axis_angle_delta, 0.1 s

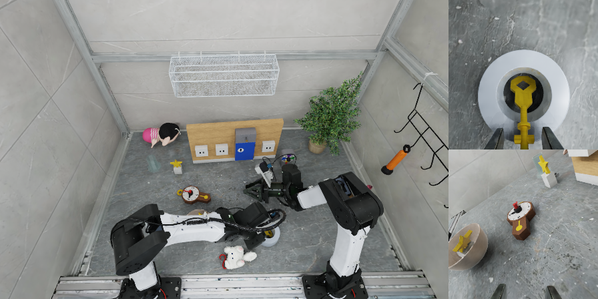R 330 -37 82, 17 96 -24, 83 -27 -48, 31. L 164 -71 60, 21 -50 -84, -93 -38 0, 35. Camera -132 49 879, 65 0 -76, -1 -100 -1

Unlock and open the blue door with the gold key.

right position: 0.0 0.0 0.0; rotation: 0.34 -0.94 0.00 0.1; gripper: 3.0
left position: 0.0 0.0 0.0; rotation: 0.27 -0.90 0.34 0.1; gripper: 2.9
